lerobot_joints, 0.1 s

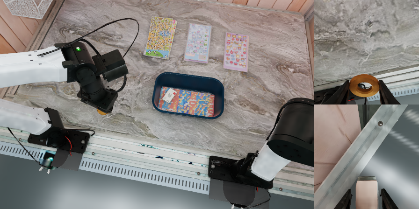R joints -113 79 28 -12 17 28, -156 -543 17, -45 -30 -84, -57 82 1, 45. L joints -52 69 48 -67 0 -36, 112 162 84, 0 -1 -100, -28 -96 1, 45. Camera -145 -60 725, 42 8 -91, 18 -98 0
{"right_j1.pos": -113.2, "right_j2.pos": 78.5, "right_j3.pos": 28.2, "right_j4.pos": -11.6, "right_j5.pos": 17.0, "right_j6.pos": 27.6, "right_grip.pos": 49, "left_j1.pos": -51.8, "left_j2.pos": 69.2, "left_j3.pos": 47.8, "left_j4.pos": -67.4, "left_j5.pos": 0.1, "left_j6.pos": -35.5, "left_grip.pos": 49}

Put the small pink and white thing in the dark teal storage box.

{"right_j1.pos": -113.2, "right_j2.pos": 78.5, "right_j3.pos": 28.0, "right_j4.pos": -11.3, "right_j5.pos": 17.0, "right_j6.pos": 27.4, "right_grip.pos": 39, "left_j1.pos": -54.2, "left_j2.pos": 75.6, "left_j3.pos": 55.0, "left_j4.pos": -69.1, "left_j5.pos": -0.3, "left_j6.pos": -38.7, "left_grip.pos": 44}
